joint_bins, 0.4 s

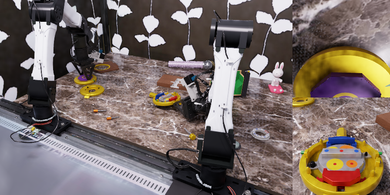R joints 15 113 24 59 -52 -24, 298 -89 36, 32 90 -30, 94 -34 0, 35. L joints 20 114 80 -54 1 40, 350 425 27, 1 0 -100, -35 -94 0, 66. Camera -500 -400 527, 76 44 -48, 49 -87 -1

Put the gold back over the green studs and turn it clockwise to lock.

128 128 128 128 128 128 54 117 115 122 123 128 84 141
